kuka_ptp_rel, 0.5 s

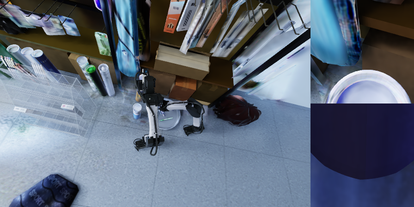R joints 52 115 68 44 23 1, 406 182 226, 87 49 -3, 49 -87 0, 66. L joints -8 77 94 -46 -2 -1, 388 182 399, 87 -8 -48, -9 -100 0, 91. Camera -112 366 1193, 35 -24 -91, -29 -95 14

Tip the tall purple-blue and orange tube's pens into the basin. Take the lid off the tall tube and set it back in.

R: PTP_REL {A1 0.07, A2 -0.04, A3 -0.06, A4 0.02, A5 0.07, A6 0.00}
R: GRIP(44.6)
L: PTP_REL {A1 -0.10, A2 15.54, A3 32.35, A4 -26.59, A5 -0.29, A6 -0.35}
L: GRIP(91.8)
